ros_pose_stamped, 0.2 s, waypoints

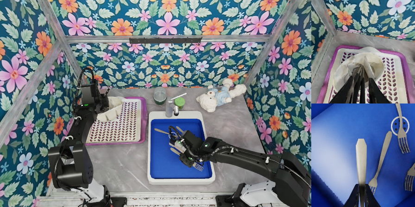R 202 -68 81, 26 25 -93, 79 -61 6, 10. L 476 358 213, 79 6 -61, 12 -99 5, 24. Camera -109 70 892, 63 0 -78, -1 -100 -1
right_pose: {position: {x: 0.2017, y: -0.0682, z: 0.0808}, orientation: {x: -0.879, y: -0.441, z: -0.175, w: 0.054}}
right_gripper: {position: 0.0098}
left_pose: {position: {x: 0.4757, y: 0.3585, z: 0.2129}, orientation: {x: -0.894, y: -0.067, z: -0.442, w: 0.003}}
left_gripper: {position: 0.0242}

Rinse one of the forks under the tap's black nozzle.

right_pose: {position: {x: 0.2215, y: -0.0472, z: 0.1138}, orientation: {x: -0.816, y: -0.498, z: -0.286, w: 0.070}}
right_gripper: {position: 0.0000}
left_pose: {position: {x: 0.4737, y: 0.3585, z: 0.2169}, orientation: {x: -0.894, y: -0.067, z: -0.444, w: 0.003}}
left_gripper: {position: 0.0246}
